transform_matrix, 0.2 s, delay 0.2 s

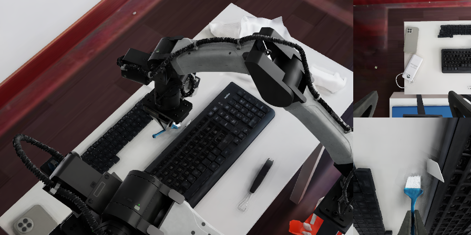R 432 -88 45, -5 8 -100, -100 -8 4, 5. L 279 276 356, 47 1 -88, -1 -100 -2, 94. Camera -56 451 1204, 35 -41 -84, -76 -65 0
right matrix: 0.073 -0.996 -0.049 0.432 -0.994 -0.077 0.081 -0.088 -0.085 0.043 -0.995 0.045; gripper: 0.005
left matrix: 0.881 -0.005 0.473 0.279 -0.013 -1.000 0.013 0.276 0.473 -0.018 -0.881 0.356; gripper: 0.094

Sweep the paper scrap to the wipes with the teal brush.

right matrix: 0.076 -0.997 -0.022 0.428 -0.995 -0.077 0.071 -0.086 -0.072 0.016 -0.997 0.062; gripper: 0.000
left matrix: 0.881 -0.006 0.473 0.279 -0.013 -1.000 0.013 0.276 0.473 -0.017 -0.881 0.356
